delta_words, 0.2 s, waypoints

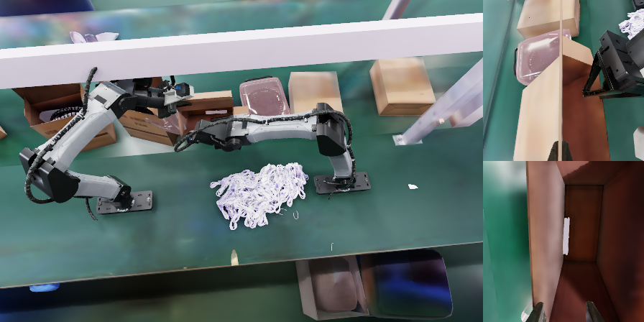R -90 880 500, -25 70 67, -11 -71 70, 33. L -175 764 518, 74 62 26, 9 30 -95, 2. Camera 1048, -1 92 39, 100 1 0

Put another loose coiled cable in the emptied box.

R right 22 up 29 near 31 tipnear 2 ccw 2 tipright 1 open 1 L close 2
